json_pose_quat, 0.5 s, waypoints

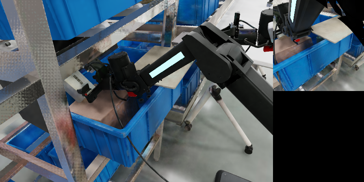R 337 -157 266, 98 14 -15, 15 1 99, 12. L 669 172 138, 92 3 -39, -4 100 -1, 86. Camera 210 635 610, 38 -68 -62, -87 -49 0
{"right": {"position": [0.337, -0.157, 0.266], "rotation": [0.423, 0.503, 0.570, 0.494], "gripper": 0.012}, "left": {"position": [0.669, 0.172, 0.138], "rotation": [0.553, -0.021, 0.833, 0.006], "gripper": 0.086}}

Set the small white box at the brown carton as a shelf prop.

{"right": {"rotation": [0.424, 0.503, 0.569, 0.494], "gripper": 0.000}, "left": {"position": [0.685, 0.172, 0.132], "rotation": [0.552, -0.023, 0.834, 0.012]}}
